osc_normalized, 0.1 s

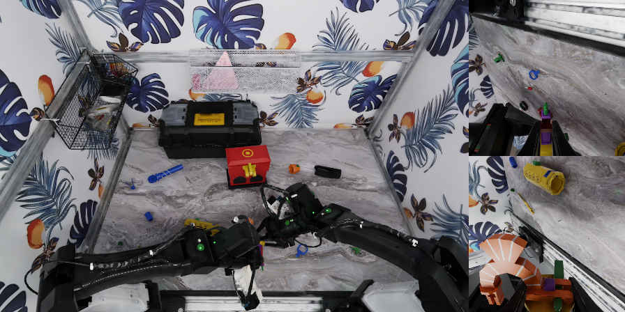R 167 -13 145, -12 80 -60, -2 -60 -80, 41. L 103 -6 164, 17 -59 -79, -10 79 -61, 13. Camera -122 54 900, 63 1 -78, 1 -100 0

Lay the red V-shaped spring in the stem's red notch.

[0.000, 0.000, 0.000, 0.000, 0.000, 0.000, 1.00, -0.001, -0.004, -0.005, 0.000, 0.000, 0.000, 1.00]
